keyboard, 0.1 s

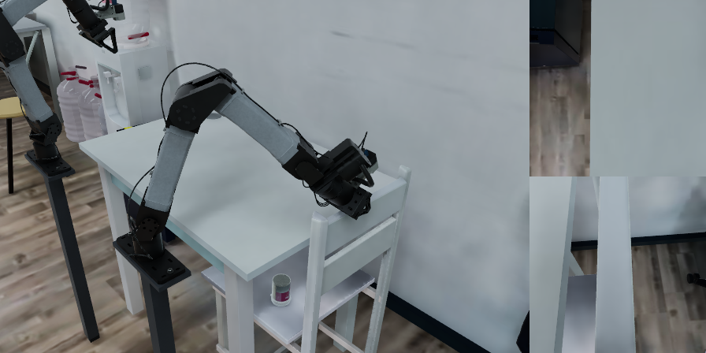R 222 604 942, 56 64 52, 64 5 -76, 52. L -503 374 1514, 34 88 32, 67 1 -74, 92. Camera 696, 0 49 87, 100 0 0

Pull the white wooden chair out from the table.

R> f1 x13
